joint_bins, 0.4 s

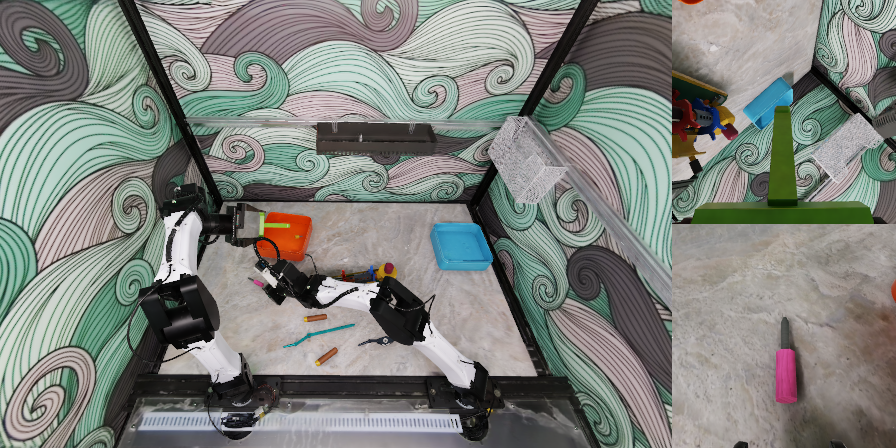R joints 63 142 108 -3 2 2, 304 277 56, 40 70 -60, 87 -50 0, 38. L joints 18 99 96 -72 59 -57, 376 274 275, 39 -78 -49, 74 -5 67, 77. Camera -135 54 887, 65 0 -76, 1 -100 1

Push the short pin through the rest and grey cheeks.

127 154 162 121 128 129 103 128 128 128 128 128 128 97
